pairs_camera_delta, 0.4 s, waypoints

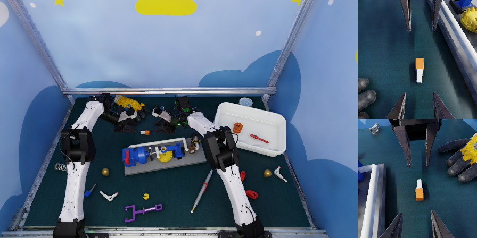R -107 44 1028, -86 31 40, 7 -72 69, 37. L -231 46 1045, 76 43 49, -4 78 -62, 37. Camera 883, 0 -64 -77

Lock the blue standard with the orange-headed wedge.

R: position x=-8 y=+10 z=+20 rotation rx=+0.2 ry=+1.1 rz=+0.4 grip=+1 | L: position x=+0 y=+0 z=+0 grip=-1
